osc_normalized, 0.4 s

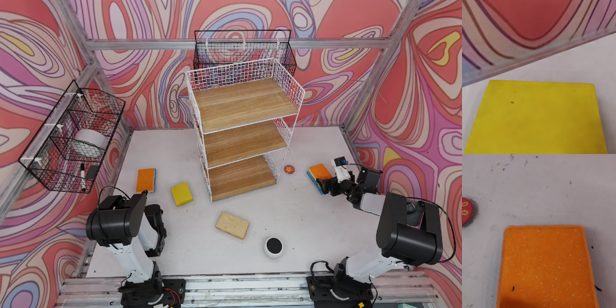R 390 -360 61, 79 26 -55, 31 -95 0, 90. L 238 451 12, 43 83 -36, 89 -46 -1, 58. Camera -107 51 857, 62 -1 -78, -2 -100 0

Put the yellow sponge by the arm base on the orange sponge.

[-0.033, -0.028, -0.018, 0.048, -0.144, 0.013, -1.00, 0.000, 0.001, 0.060, 0.001, 0.007, -0.002, -0.09]
